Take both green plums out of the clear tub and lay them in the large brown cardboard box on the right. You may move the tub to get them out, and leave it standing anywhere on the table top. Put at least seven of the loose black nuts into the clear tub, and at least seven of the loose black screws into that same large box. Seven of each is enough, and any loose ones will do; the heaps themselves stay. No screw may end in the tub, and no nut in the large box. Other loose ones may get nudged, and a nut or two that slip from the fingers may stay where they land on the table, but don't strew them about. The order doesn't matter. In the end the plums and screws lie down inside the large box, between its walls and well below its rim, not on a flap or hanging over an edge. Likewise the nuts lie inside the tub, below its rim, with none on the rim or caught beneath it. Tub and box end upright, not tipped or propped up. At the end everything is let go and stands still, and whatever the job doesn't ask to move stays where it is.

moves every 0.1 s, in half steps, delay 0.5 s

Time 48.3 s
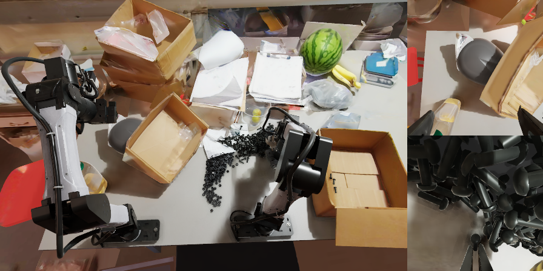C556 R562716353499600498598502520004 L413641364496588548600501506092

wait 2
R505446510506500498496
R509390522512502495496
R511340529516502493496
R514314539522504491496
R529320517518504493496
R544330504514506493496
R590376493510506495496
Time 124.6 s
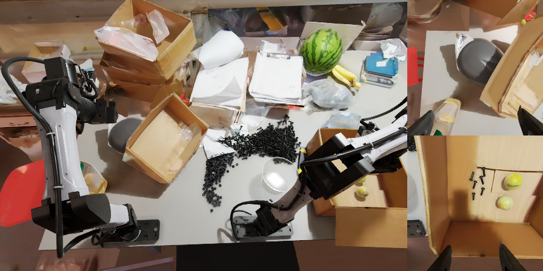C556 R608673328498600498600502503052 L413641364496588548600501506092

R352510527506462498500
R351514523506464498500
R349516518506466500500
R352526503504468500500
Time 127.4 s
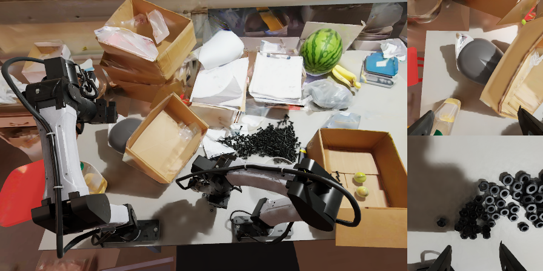C556 R506712319500600499528501596052 L413641364496588548600501506092

R504504498
hold
hold
hold
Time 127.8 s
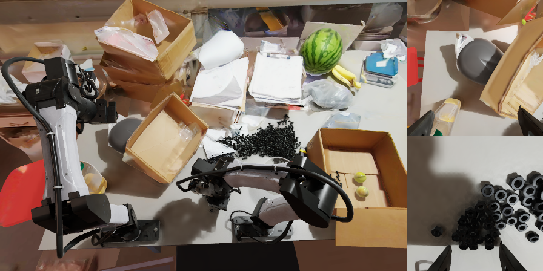C556 R506715319500600498527502596052 L413641364496588548600501506092

R500502500500502498495
R500502500500502498495
R500500502500500500492
R500500502500500500492
R500500502500500500492
R500500502500500500492
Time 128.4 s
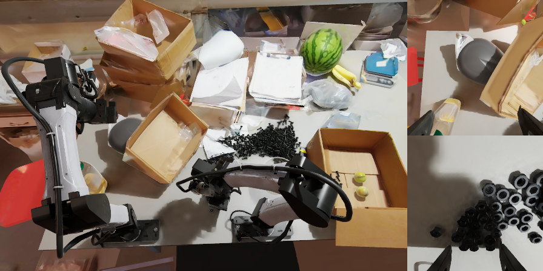C556 R506716319501600498527502596050 L413641364496588548600501506092

R500500502500500500492
R500500502500500500492
R500498502500500500492
R500498502500500500492
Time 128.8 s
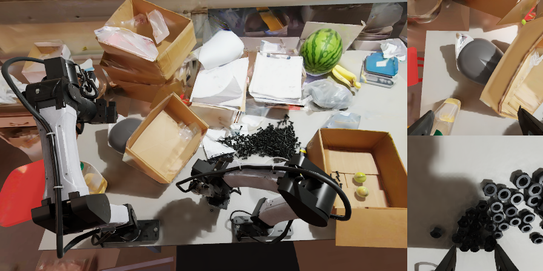C556 R506716318501600498528502596037 L413641364496588548600501506092

R500498502500500500492
R500498502500500500495
R500498502500500500506
hold
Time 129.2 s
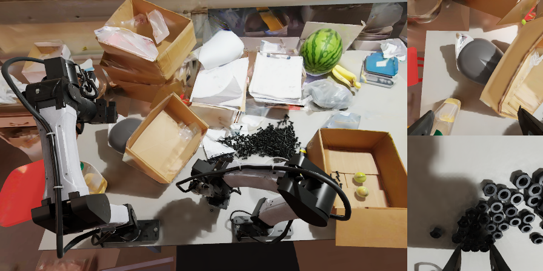C556 R506716318501600498528502596029 L413641364496588548600501506092

hold
hold
hold
R497450518504502508500
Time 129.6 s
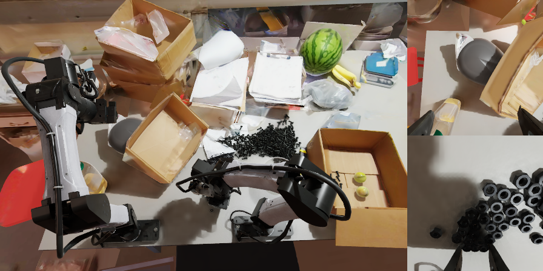C556 R506716318501600498528502596028 L413641364496588548600501506092

R496400534507506514500
R517374569515510523500
R541376594517512525500
R584396592515510517500
R600406583513504513500
R617418560515498511500
R628426544515496511500
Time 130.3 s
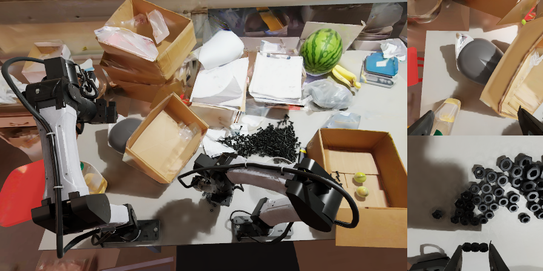C556 R509705323498600499534502594028 L413641364496588548600501506092

R637442521513492511500
R642454509511490511500
R626506500509490512500
R610550499509492514500
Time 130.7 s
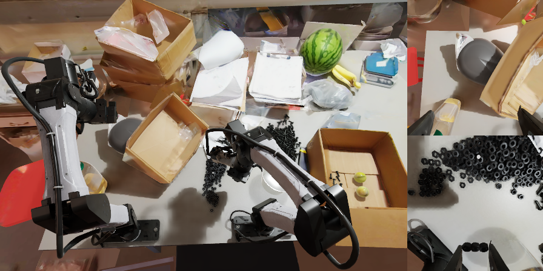C556 R527690336493600503551501586028 L413641364496588548600501506092

R550592506509492514500
R494616508505494514500
R466606506503496514500
R464590504501502512500
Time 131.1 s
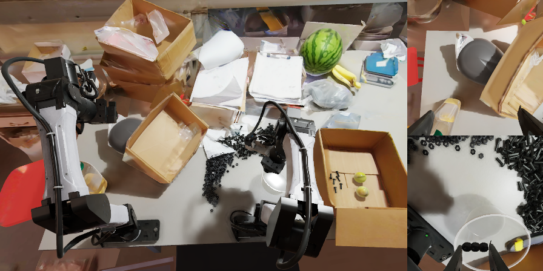C556 R553684337488599506561502579028 L413641364496588548600501506092

R472562501500502508500
R476544497496504506500
R484524497498504504500
R488514497
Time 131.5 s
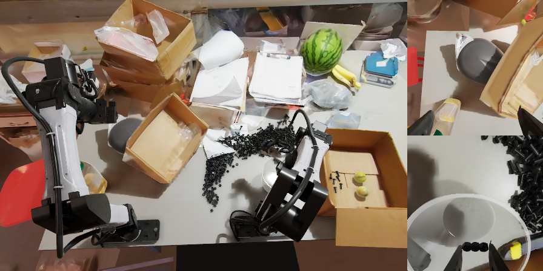C556 R560703340484598512560500580028 L413641364496588548600501506092

R490508498
R490506498
R490506498
R490506498
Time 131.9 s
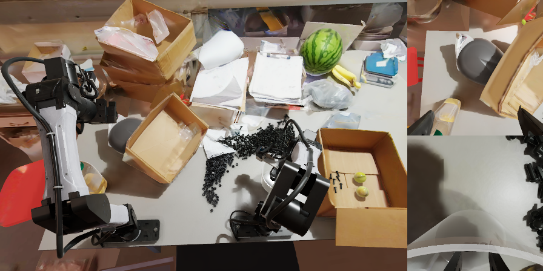C556 R558709340483598512560501580028 L413641364496588548600501506092

R490506498
R490506498
R490506498
R490506500
R490506500
R492504500
R492502500
R494502500
R494502500
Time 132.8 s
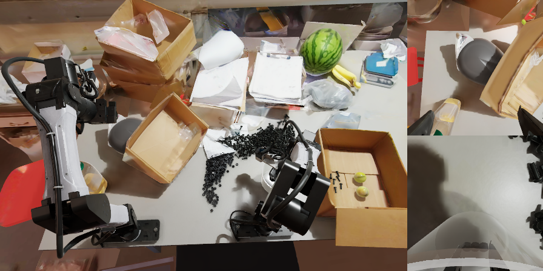C556 R557710340483598511561502579028 L413641364496588548600501506092

R494502500
R496502500
R496502500
R496500500
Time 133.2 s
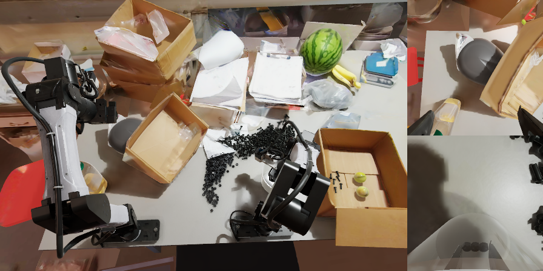C556 R557710340482598511561502579028 L413641364496588548600501506092

R496500500
R496500500
R496500500
R496500500
R496500500
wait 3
R498502498500500502514
R498500500500500500508
R500500500
hold
hold
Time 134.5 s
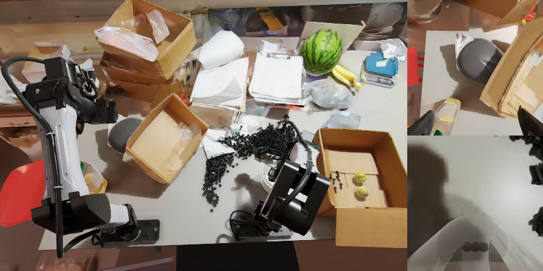C556 R556710340482598511561502579031 L413641364496588548600501506092

hold
hold
R518446501504506496500
R534394504508512490500
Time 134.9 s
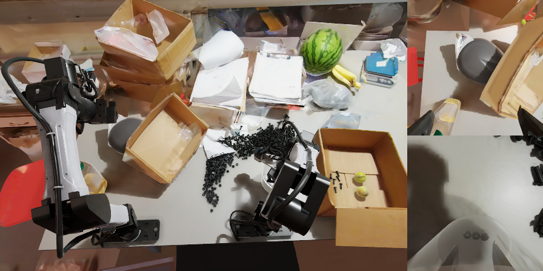C556 R556710340481598511561503579036 L413641364496588548600501506092

R540346506511524485500
R540330506511530481500
R476376501503538484500
R420422508499542486500
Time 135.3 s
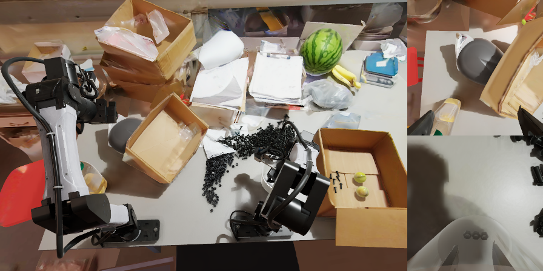C556 R555710339480598509561505579036 L413641364496588548600501506092

R374484500490546492500
R370520494486558493500
R375548476480568491500
R379560468479572487500
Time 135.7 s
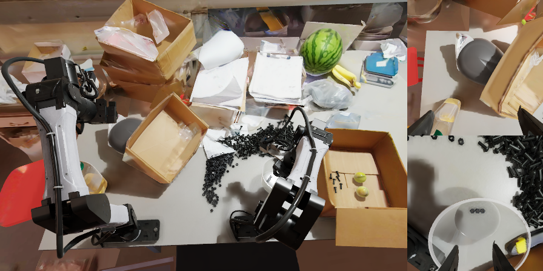C556 R556686338486598514569499572036 L413641364496588548600501506092

R390562454483574485500
R397564443487572485500
R411560435491568488500
R419558438495564490500
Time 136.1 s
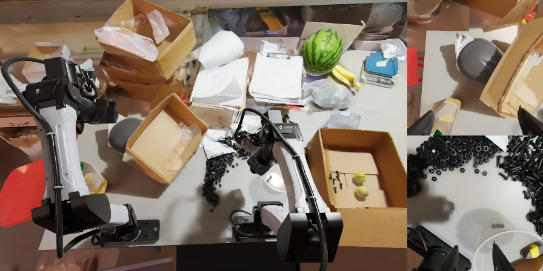C556 R530687337489599508574503568036 L413641364496588548600501506092

R442552453497556490500
R460550466498548492500
R483540487500534492500
R498534500504522494500
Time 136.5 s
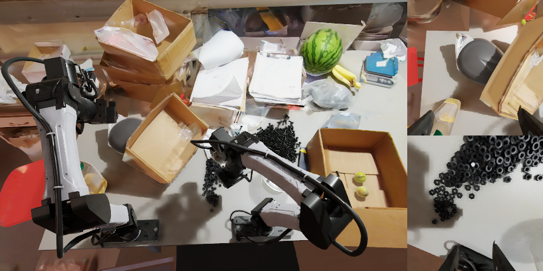C556 R509698326495600498586505551036 L413641364496588548600501506092

R506520508504514494500
R508510508504506494500
R506504508504504496500
R503502510506502496500
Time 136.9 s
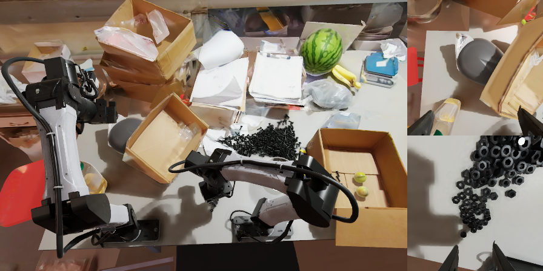C556 R499707318498600496595503531036 L413641364496588548600501506092

R503502510506502496500
R503502510506500496500
R503502510506500496500
R503502510506500496500
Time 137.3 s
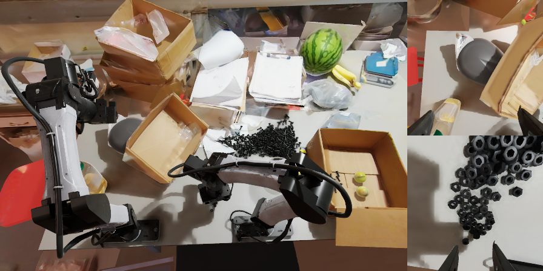C556 R499709318499600495596503527036 L413641364496588548600501506092

R503502510506500496500
R503502510506500496500
R503502510506500496500
R503502510
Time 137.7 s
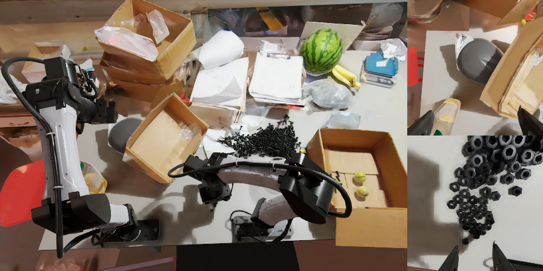C556 R499709318499600496596502526036 L413641364496588548600501506092

R504500508
R502500506
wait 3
R498506502500500500519
R496512502500500500519
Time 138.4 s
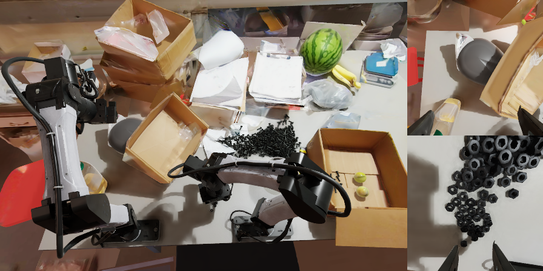C556 R500709319500600497596501526036 L413641364496588548600501506092

R498522500500500500509
R500528498
R502526496
R504524496
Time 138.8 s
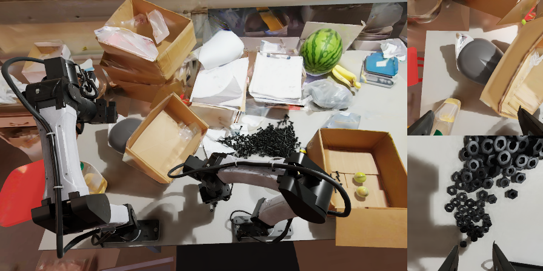C556 R499709319500600498596501526045 L413641364496588548600501506092

R504518496
R504512496
R502506498
hold
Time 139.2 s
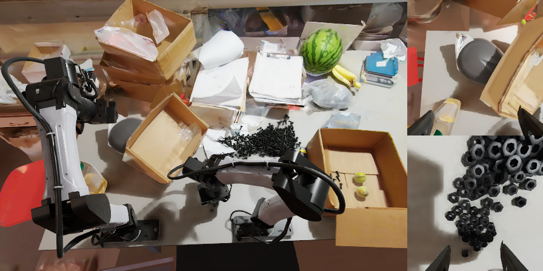C556 R499713319499600498596501526054 L413641364496588548600501506092

hold
hold
R502502500500500498495
R502502498500500498495
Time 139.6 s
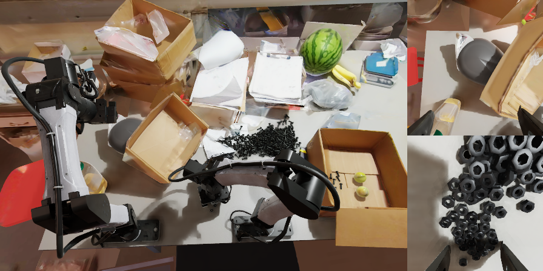C556 R499716319500600498596501526054 L413641364496588548600501506092

R500500500500500500492
R500500500500500500492
R500500500500500500492
R500500500500500500492
R500500500500500500492
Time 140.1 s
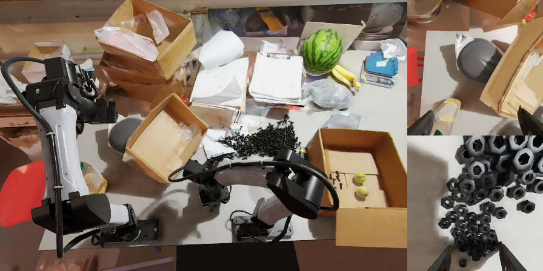C556 R499716319500600498596500526050 L413641364496588548600501506092

R500500500500500500492
R500500500500500500492
R500500500500500500492
R500500500500500500492
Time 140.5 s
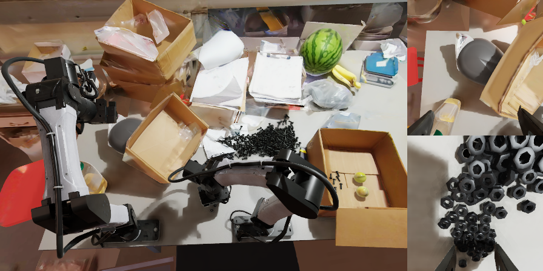C556 R499716319500600498596500526037 L413641364496588548600501506092

R500500500500500500492
R500500500500500500495
R500500500500500500506
hold
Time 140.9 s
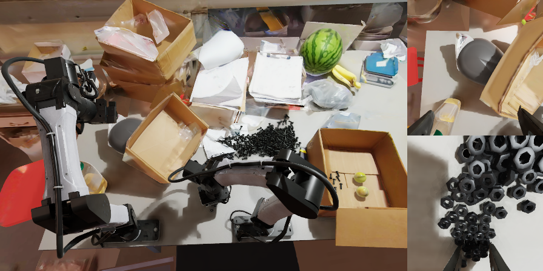C556 R499716319500600498596500526028 L413641364496588548600501506092

R500500500500500500492
R500500500500500500495
R500500500500500500492
R500500500500500500495
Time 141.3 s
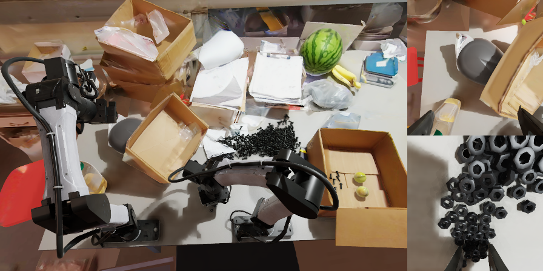C556 R499716319500600498596500526023 L413641364496588548600501506092

R503450518504500506495
R504400534509500512506
R537376568515498517500
R561378595521494519500
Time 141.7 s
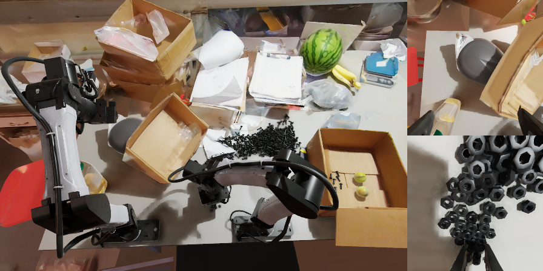C556 R499716319500600498596500526019 L413641364496588548600501506092

R601398593520488509500
R614406586518482505500
R627410570520476503500
R637414555520472501500
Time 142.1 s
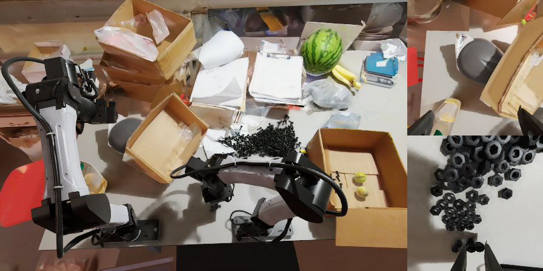C556 R503706322499600499597502523018 L413641364496588548600501506092

R645424527518470499500
R648432509518466497500
R638482495512464503500
R629526492508462506500
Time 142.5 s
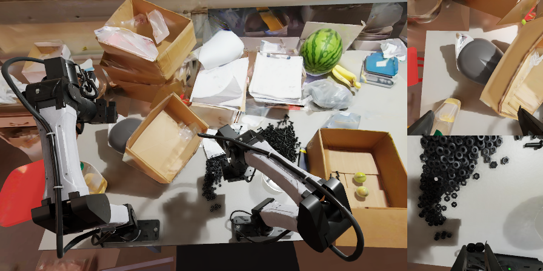C556 R523692335497600505599503515018 L413641364496588548600501506092

R574578502508462508500
R522614507507464510500
R484608509505470510500
R475590511503482512500
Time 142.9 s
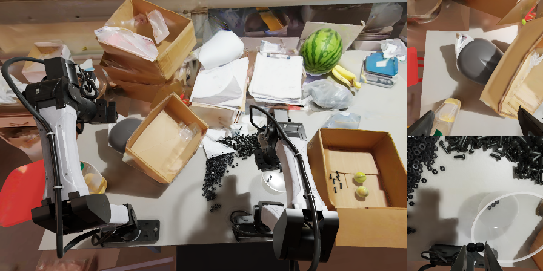C556 R551685337499600510599499513018 L413641364496588548600501506092

R480560509504490508500
R482542505502492508500
R484518505502494506500
R486506505502496506500
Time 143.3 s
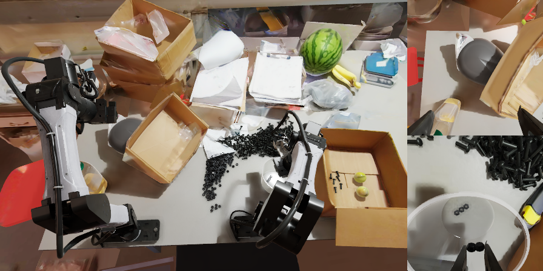C556 R562702338498599513597499525018 L413641364496588548600501506092

R490500505504496506500
R492498506504498506500
R492498504504498506500
R492498504504498506500
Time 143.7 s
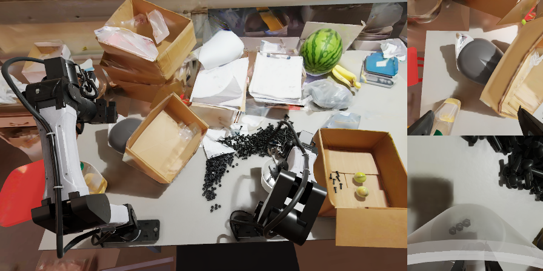C556 R561710339496599512596500528018 L413641364496588548600501506092

R492498504504498506500
R492498504504498506500
R492498504504498506500
R492498504504498506500
R492498504504498504500
R494498504
R496498502
hold
